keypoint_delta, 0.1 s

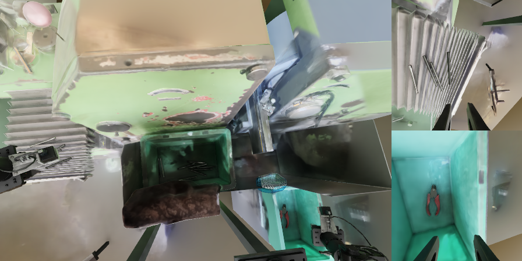R 557 783 -255, 29 94 17, 95 -30 1, 45. L -437 544 -11, 0 100 0, 39 0 -92, 21. Camera 859, 5 98 19, 100 -5 0

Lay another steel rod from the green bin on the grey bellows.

R502500500497502500505498500 L501503498504500492500501500
